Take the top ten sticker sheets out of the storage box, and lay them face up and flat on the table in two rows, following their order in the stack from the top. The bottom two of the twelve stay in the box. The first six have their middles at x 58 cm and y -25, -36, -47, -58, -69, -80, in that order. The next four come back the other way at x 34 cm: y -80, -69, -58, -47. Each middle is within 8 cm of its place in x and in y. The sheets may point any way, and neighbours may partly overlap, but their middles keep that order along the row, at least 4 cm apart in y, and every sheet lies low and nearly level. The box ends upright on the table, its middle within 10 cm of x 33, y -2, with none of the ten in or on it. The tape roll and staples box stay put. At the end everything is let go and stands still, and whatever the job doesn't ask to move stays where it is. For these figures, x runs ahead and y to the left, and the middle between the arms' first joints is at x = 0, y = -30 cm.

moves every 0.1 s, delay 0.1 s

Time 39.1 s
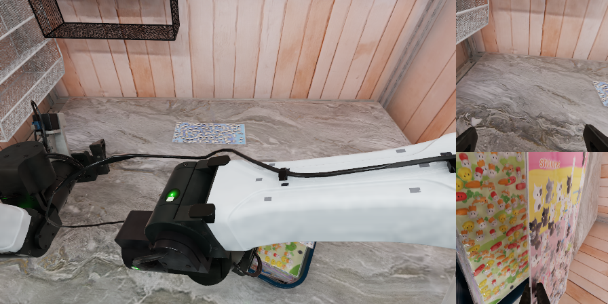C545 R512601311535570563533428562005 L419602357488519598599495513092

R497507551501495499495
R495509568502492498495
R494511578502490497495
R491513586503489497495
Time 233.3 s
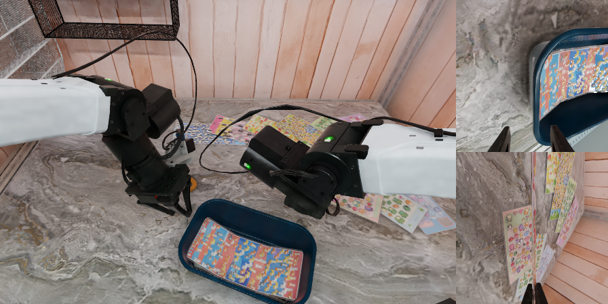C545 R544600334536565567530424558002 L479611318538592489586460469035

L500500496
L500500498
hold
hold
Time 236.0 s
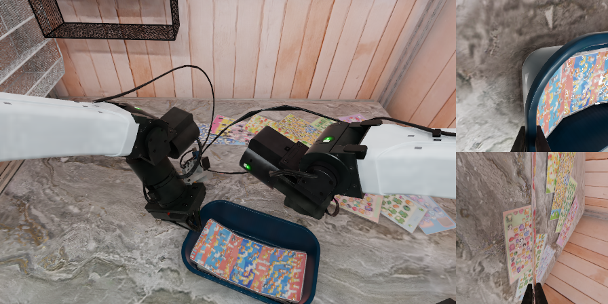C545 R544601334537565567530424558002 L486620316540591486585458468008

L496505498
L496505498
L496505498
L496505498
L496505498
L496505498
L496505498
L496497498
L496489498
L493476499500498502493
L490463499500496502493
L472461500500487501493
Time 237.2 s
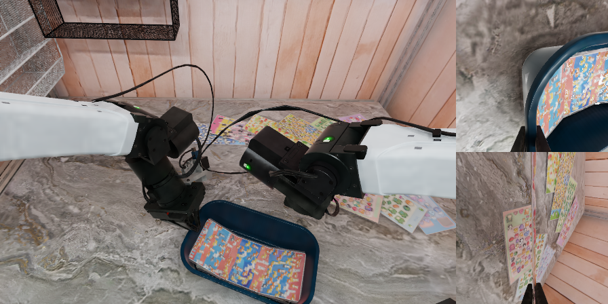C545 R544601334537565567530424558002 L485620315538591485586459469008

L457462502501478499493
L443471504502469497493
L437482501501465498493
L437489500500464498493
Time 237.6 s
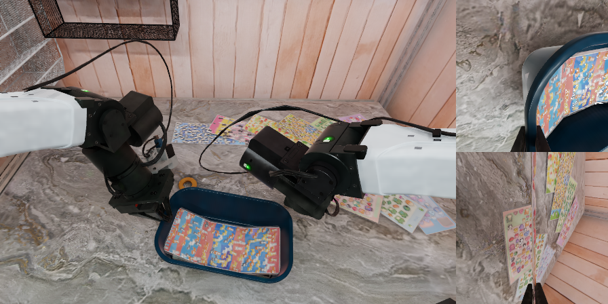C545 R544601334537565567530424558002 L470612316538592495592461489008

L439489502501464497493
L439488505503464497493
L439488505504465497493
R494506500 L439489505504465497493
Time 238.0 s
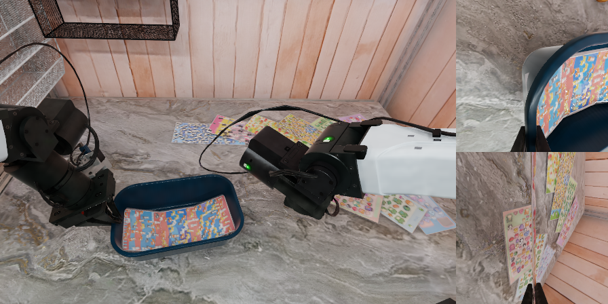C545 R544601334537565567530424558002 L447613315536593509588463528008

R489512500 L439490504503466497493
R481523500 L442491504503468497493
R474530501 L445491505504470498493
R476538503 L458499505505476498493
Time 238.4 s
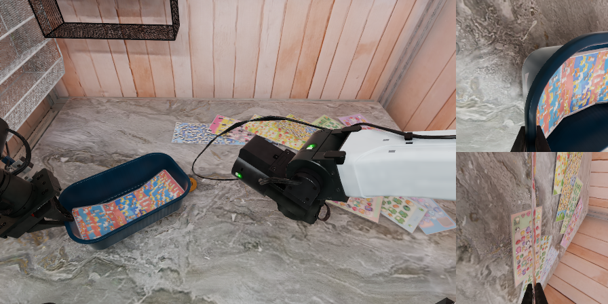C545 R541606334538566565528425559002 L425613315530593522570463561008

R481543506502500503498 L468507506505482499493
R490541509503501504498 L483514507505490499493
R494537510503500504498 L491516510505495499493
R495528510503500504498 L495511512506498500493
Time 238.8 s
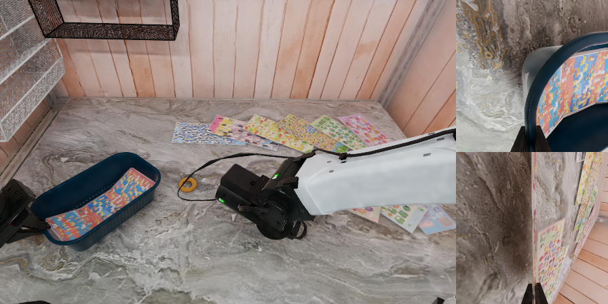C545 R537619335538564566529424558002 L415617313526593527557463573008

R498528505 L495511510505498501493
R499524501495498502498 L495505507503498501493
R498522497492498503498 L496502504
R497521494491498504538 L497502501500498501523
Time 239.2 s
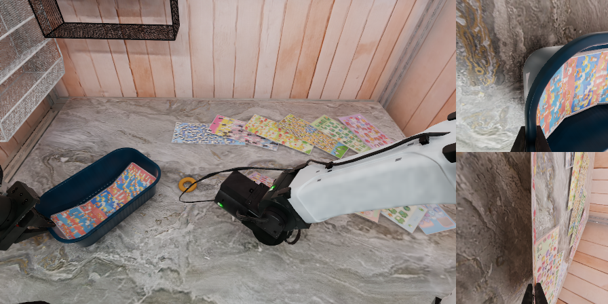C545 R537622338539557572528418550002 L415620316527591532557459571008

R496521492490499504538 L498502500500498501523
R498517493492499502526 L498501499500498501518
R498508496495499501500 L498496503
R499504498497500501500 L498495504
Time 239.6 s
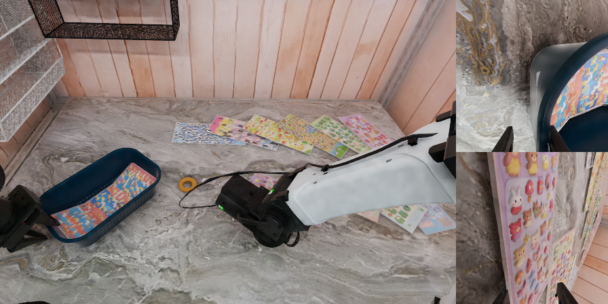C545 R536626337537563568530423556039 L415622315526592530556460573030

R499503499 L498495504
R500502499 L498495503
L499495503
L499496503
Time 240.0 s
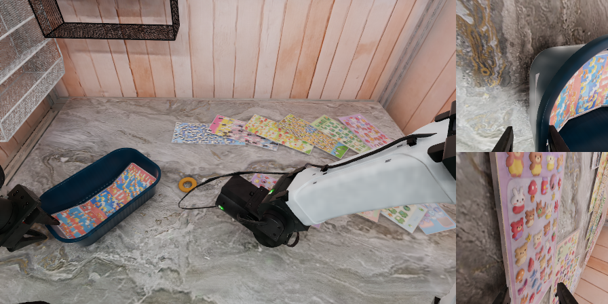C545 R535627336536565567530424558039 L414622315525592531556460573030

L499497502
L499498502
L499498502
R499498501 L500498502
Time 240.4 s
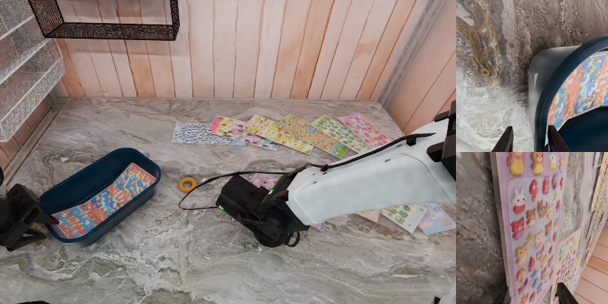C545 R536628336536566566530424558039 L414621315525592532556460573030

R499498501 L500498502
R499498501
R498498501
R498498501
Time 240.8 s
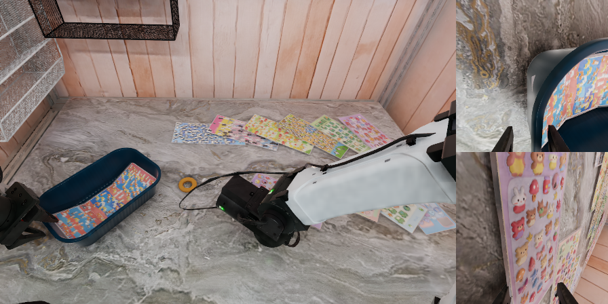C545 R536628336537566566530425558039 L414621316524591532556459572030

R498499501
R499499501
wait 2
R497492494 L498492496
R493484488 L496483493
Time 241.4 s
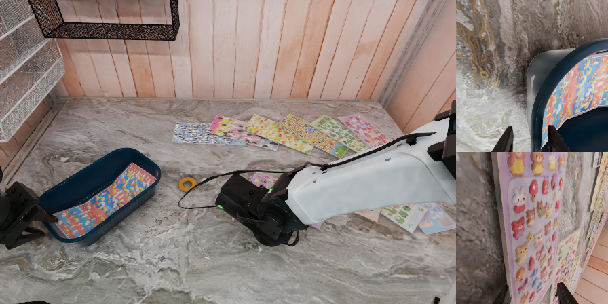C545 R536627336536566566530424558039 L414621316525591532556459573030

R490469482 L492472488
R488456477 L492465485
R493448479 L495469483498503499500
R499446481 L499476482497504498500
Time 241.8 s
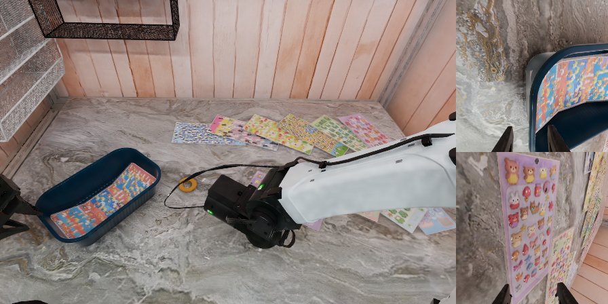C545 R531620332535566566530425559039 L410611315522591535554458573030

R505457485 L503489485496504497500
R508467487500501497500 L505496488497503497500
R509480490500500496500 L506500492498503498500
R508487493 L504500495
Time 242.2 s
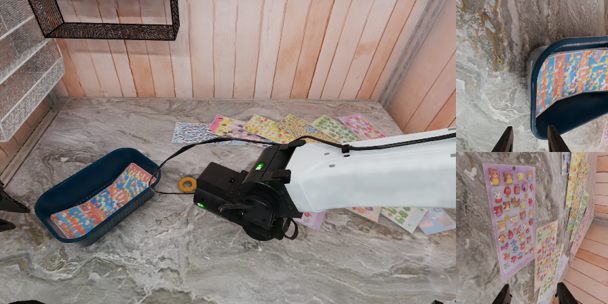C545 R529608329535566566532425558039 L409607312524591533555459573030

R505490496 L503500497
R503490498 L502500497
R502490499 L501500498
R501491500 L501500498
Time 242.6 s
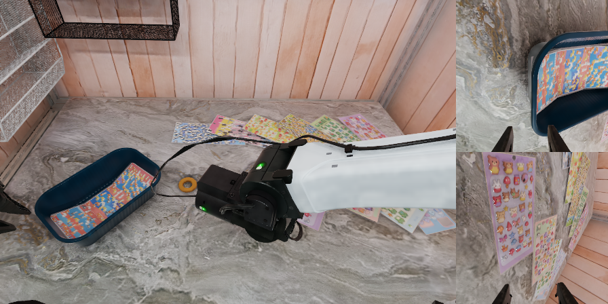C545 R531607327537566565530425559039 L409607311525591533556459572030

R500494500
R500497501
hold
hold
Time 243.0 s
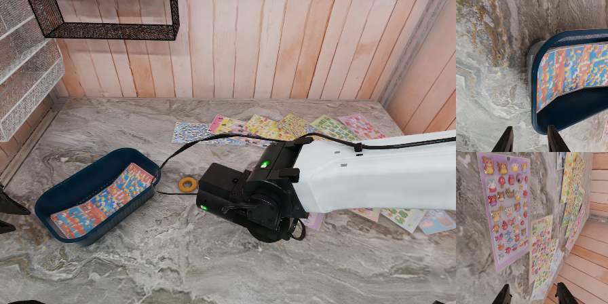C545 R531605327537565567530424558039 L410607311525591533556459572030

hold
hold
hold
hold
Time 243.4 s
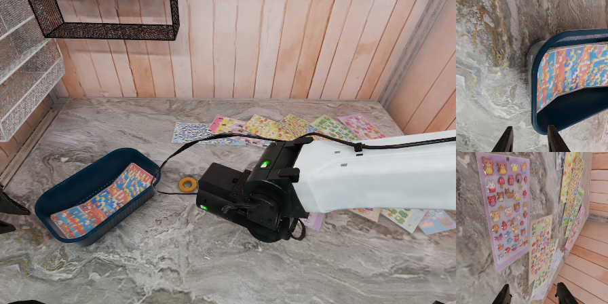C545 R531605327537565567530424557039 L410607311525591533556459572030

hold
hold
hold
hold
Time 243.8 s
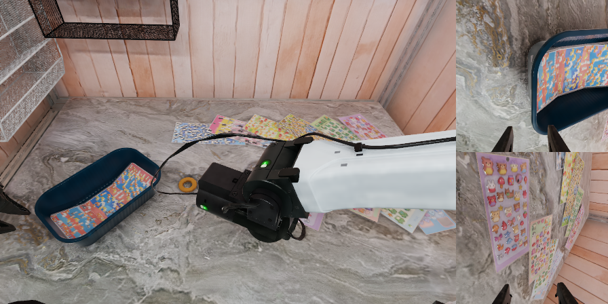C545 R531605327537565567530424557039 L410607311525591533556459572030

hold
hold
hold
hold
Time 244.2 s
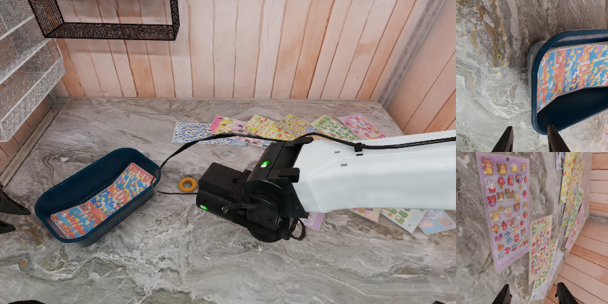C545 R531605327537565567530424557039 L410607311525591533556459572030

done
